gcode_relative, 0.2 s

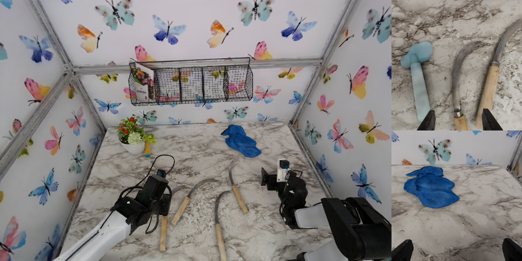R 376 -315 88, 96 -4 -28, -4 -100 2, 93. L 259 170 112, 52 -14 -85, -24 -97 1, 47. Camera -51 46 831, 68 -2 -73, -5 -100 -1

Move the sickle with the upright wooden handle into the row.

T2 G91 G1 X5.6 Y-21.8 Z-3.2 A0.7 B2.0 C-4.0 S47.8
